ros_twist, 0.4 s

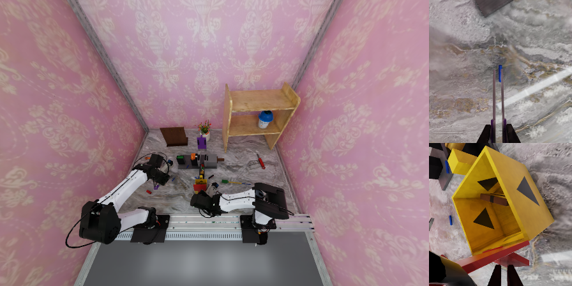R 136 33 64, 53 41 -74, -39 -66 -64, 7. L 225 258 88, 21 -10 -97, -46 -89 -1, 15. Camera -111 -54 898, 62 0 -79, 0 -100 0

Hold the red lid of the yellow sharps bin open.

right_twist: {linear: {x: 0.000, y: 0.000, z: 0.000}, angular: {x: 0.00, y: 0.00, z: 0.00}}
right_gripper: {position: 0.006}
left_twist: {linear: {x: -0.003, y: -0.002, z: -0.005}, angular: {x: 0.00, y: 0.02, z: 0.00}}
left_gripper: {position: 0.013}
